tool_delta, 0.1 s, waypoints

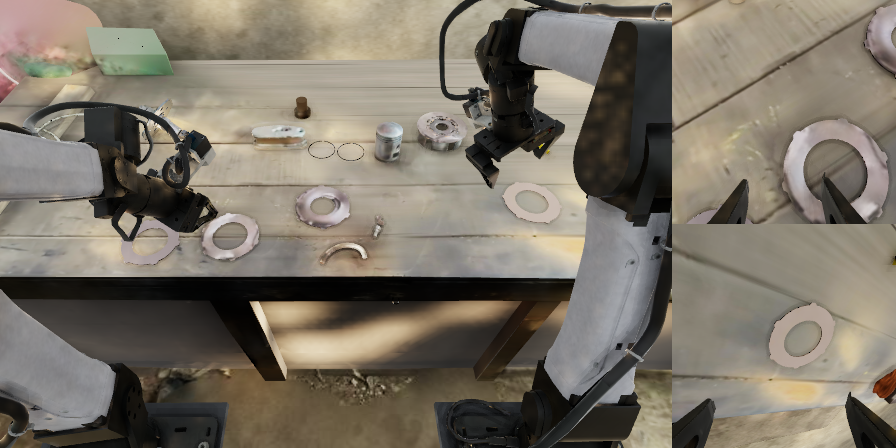R 304 455 493, 37 93 6, 85 -36 39, 91. L -238 502 444, 30 80 52, 84 3 -54, 48. Camera 559, 0 78 63, 100 0 0

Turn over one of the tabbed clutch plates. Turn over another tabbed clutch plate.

R503512473497508504501 L506507503495505502499
